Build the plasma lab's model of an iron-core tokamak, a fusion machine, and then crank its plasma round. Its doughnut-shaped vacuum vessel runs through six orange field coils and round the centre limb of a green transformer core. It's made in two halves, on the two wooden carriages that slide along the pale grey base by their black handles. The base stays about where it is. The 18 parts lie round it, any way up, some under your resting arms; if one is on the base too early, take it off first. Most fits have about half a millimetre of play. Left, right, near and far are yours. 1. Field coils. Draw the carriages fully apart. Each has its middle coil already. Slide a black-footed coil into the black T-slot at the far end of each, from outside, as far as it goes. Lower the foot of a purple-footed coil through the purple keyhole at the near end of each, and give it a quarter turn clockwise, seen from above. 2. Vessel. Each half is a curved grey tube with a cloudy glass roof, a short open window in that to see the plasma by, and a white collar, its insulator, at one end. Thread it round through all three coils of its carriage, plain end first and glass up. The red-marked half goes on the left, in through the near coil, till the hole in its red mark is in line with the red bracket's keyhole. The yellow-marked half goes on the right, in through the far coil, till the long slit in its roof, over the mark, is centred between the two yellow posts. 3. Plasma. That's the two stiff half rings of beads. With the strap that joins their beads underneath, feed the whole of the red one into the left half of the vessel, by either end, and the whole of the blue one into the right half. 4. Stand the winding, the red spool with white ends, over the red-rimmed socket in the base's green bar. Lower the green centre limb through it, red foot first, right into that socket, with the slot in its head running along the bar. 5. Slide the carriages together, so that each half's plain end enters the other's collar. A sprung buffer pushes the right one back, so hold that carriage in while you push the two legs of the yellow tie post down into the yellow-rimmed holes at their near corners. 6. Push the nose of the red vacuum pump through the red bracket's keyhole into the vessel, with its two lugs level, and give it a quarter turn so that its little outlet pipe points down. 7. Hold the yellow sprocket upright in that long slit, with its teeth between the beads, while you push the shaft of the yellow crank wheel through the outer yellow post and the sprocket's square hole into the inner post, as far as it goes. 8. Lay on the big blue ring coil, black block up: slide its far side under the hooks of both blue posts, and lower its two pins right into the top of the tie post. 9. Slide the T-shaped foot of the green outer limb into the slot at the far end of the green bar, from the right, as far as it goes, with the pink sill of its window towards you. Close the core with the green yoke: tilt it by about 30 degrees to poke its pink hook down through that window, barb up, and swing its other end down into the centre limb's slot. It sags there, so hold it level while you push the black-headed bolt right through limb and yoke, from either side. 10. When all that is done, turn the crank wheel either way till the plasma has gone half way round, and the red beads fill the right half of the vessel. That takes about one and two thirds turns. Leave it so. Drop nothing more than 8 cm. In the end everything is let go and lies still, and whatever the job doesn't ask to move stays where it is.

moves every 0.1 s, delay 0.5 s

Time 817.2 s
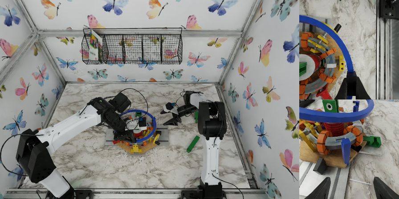C551 R519705381413547486483497598073 L481680334547587484504479402014

R499502494495500500500 L505506499500501497490
R500501496 L505506499500501497490
R501501498 L504505498
L504504497
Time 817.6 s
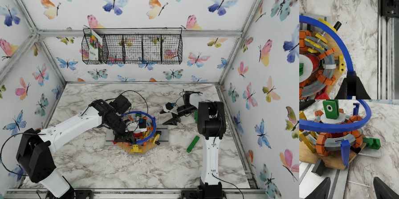C551 R518705380412545485482496598073 L482683334547587484504480402014

L504502498
L504502498
L504502497
L503502497
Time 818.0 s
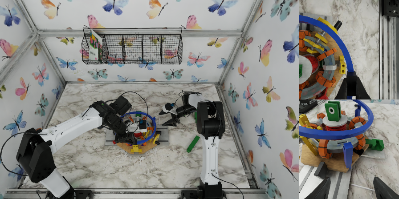C551 R517706379412544484482500598073 L482684334548586484503480402014

L503501497
L502499498
L502499499
hold
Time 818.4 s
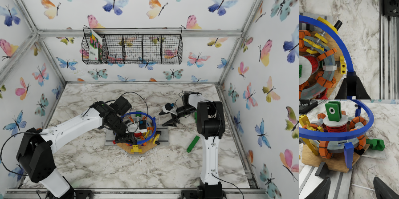C551 R517706379412544483482500598073 L482685334548586484503480402014

hold
hold
hold
L499502500501499500490
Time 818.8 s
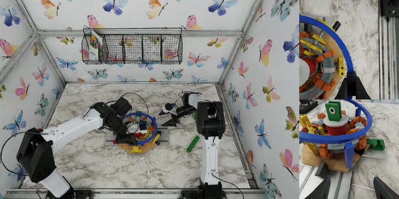C551 R517706379412544483482500598073 L483685333549585483502479402014

L499506500502499501490
L499508500
L499508501504499500490
L499507503504498500490
L500508504504498500490
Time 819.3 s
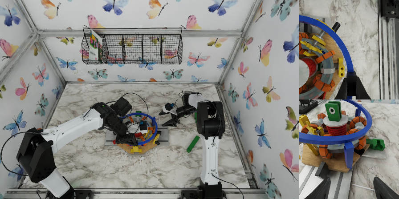C551 R517706379412544483482500598073 L483685333549585483502479402014

L500507505504498501490
L498507505504498502490
L497508505506498502490
L497510506507498502490
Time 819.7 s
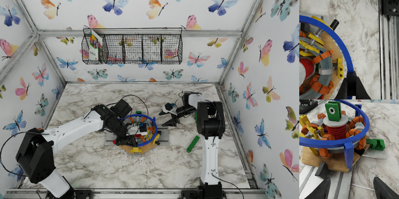C551 R517706379412544483482501598073 L483688333550585484501480402014

L497510508507498502490
L497509509507498502490
L499507511506498503490
L500507513506498503490
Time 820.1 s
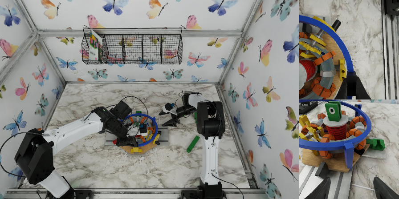C551 R517706379412544483482501598073 L483690333551585487501484401014

L497506513505498503490
L495506513505497503490
L497505514505497503490
L500505513505498503490
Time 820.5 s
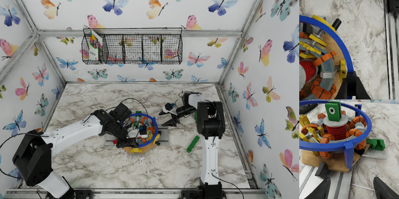C551 R517706379412544483482501598073 L484691333551585489501487401014

L499505512505498503490
L497505514505498503490
L497505514505498503490
L498505513505498503490
L499505511505498503490
L498505512505498503490
L498505513505498503490
L498505513505498503490
L498505512505498503490
L499505511504498502490
L499504511504498502490
L499504510504498501490
L499504510504498501490
L498502509502498502490
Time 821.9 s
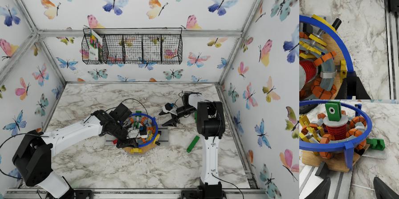C551 R517706379412544483482501598073 L484692333551586490501488401014

L497499507500498502490
L497497505499498502490
L497495503498498502490
L498494501497498502490
L497492497495497503490
L497492496495498502490
L497493495495498502490
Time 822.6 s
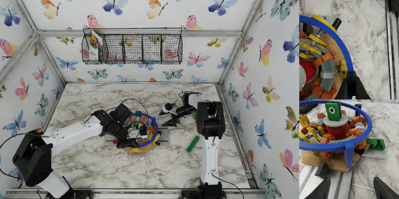C551 R517706379412544483482501598073 L483692333550586490500488401014

L497494495496498501490
L496494495496497501490
L496494495496497501490
L497494495496497501490
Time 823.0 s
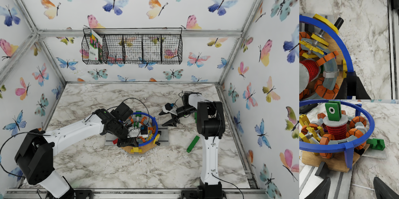C551 R517706379412544483482501598073 L484691335548587490500489401014

L497494495496498501490
L497494496497498501490
L497496496497498501490
L497497496497498500490
L497498496497498500490
L497498496497498500490
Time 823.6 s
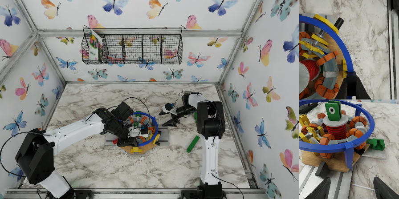C551 R517706379412544483482501598073 L484691335548587490501488401014

L497500497499498499490
L496502497500498498490
L496505498501498498490
L496507499502498498490
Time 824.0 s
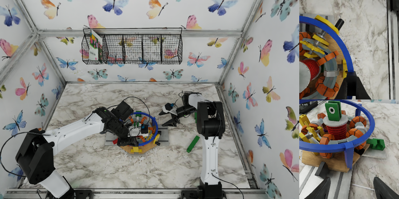C551 R517706379412544483482501598073 L484690335548587490501488401014

L496507500503498499490
L496507501503498499490
L496507502503499500490
L496506502503499501490
L496506503503499501490
L496506504503499501490
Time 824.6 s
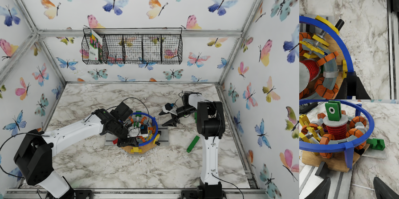C551 R517706379412544483482501598073 L484691334550586491502489401014

L496506505503499501490
L496506505503499501490
L497506507504499501490
L498506509504499501490
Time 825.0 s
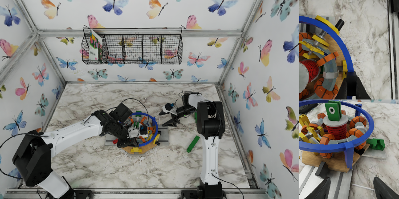C551 R517706379412544483482501598073 L484692334551586492502489401014

L496506509504499501490
L494506509504499501490
L495506509504499501490
L497506510504499501490
L496506510504499501490
L495506510504499501490
L495506510504499501490
L496506509504499501490
L496506509504499501490
L496506509504499501490
L495506508503499501490
L496505507503499501490
L497504507502498501490
L498504506502498501490
L498503506
L502502501
L502502501
L503502502
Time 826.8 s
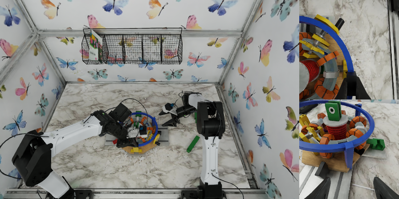C551 R517706379412544483482501598073 L483692335551585492501490400014

L503502503
L504502503
L505502503502500501490
L506502503
L506503503
L505503504503500500490
L504503503503500500490
L503504503503500501490
L502504503503501501490
L502503503503501501490
L501504502503501501490
L501504502503501501490
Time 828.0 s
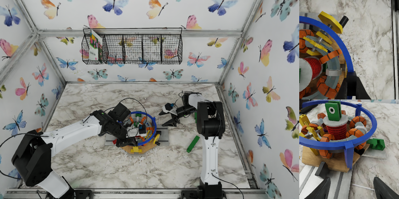C551 R517706379412544483482501598073 L483692336551586494504491400014

L501503502503501501490
L501503502503501501490
L502503502503501501490
L502503502503501501490
L501503502503501501490
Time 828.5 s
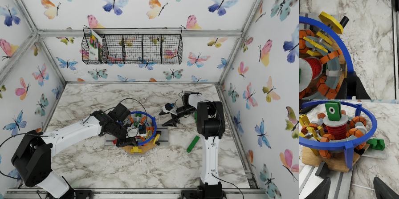C551 R517706379412544483482501598073 L483693336552585495504491400014

L501503502503501501490
L501503502503501502490
L502502502503502501490
L502502502503502500490
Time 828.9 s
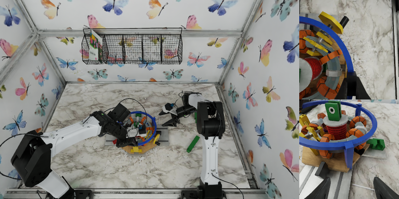C551 R517706379412544483482501598073 L483693336552585495504492400014

L503502502503503500490
L503502502503504500490
L503502502503505500490
L503502503503505500490
